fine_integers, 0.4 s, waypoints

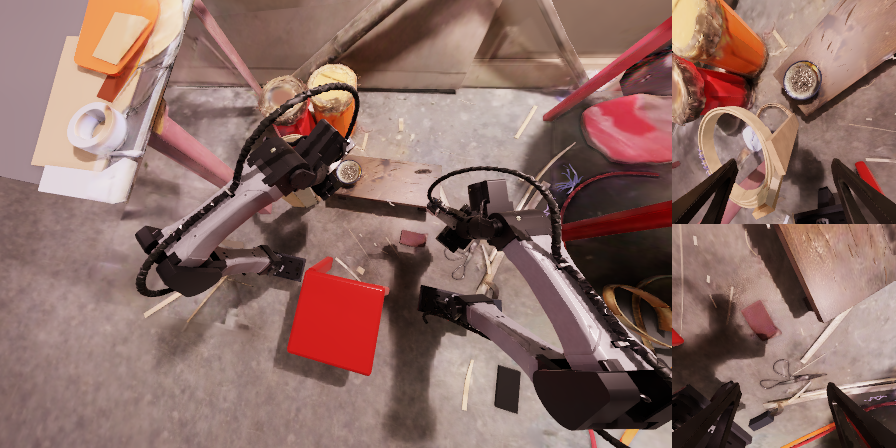R 228 -233 99, 14 9 -99, 87 -48 8, 87. L 295 167 214, 44 7 -89, -58 -74 -34, 93. Camera 67 19 730, 17 14 -98, 21 -97 -11
22842,-23303,9877,-26856,-15990,-2569,8674,29496,16703,21361,-26731,10002,-5834,9287

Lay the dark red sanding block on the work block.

20942,-18697,1343,-23060,-21347,-126,8638,29503,16723,21356,-26731,9983,-5836,9288
